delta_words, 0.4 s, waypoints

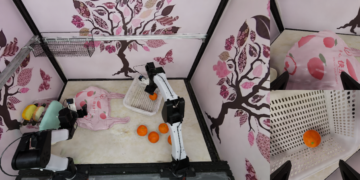R 130 756 629, 9 95 30, 55 -30 78, 87. L -397 785 499, -2 32 95, 100 -6 4, 94. Camera 913, 0 77 63, 100 1 0

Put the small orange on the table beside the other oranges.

R right 3 down 21 away 2 tipnear 3 ccw 3 tipright 3 open 1 L right 0
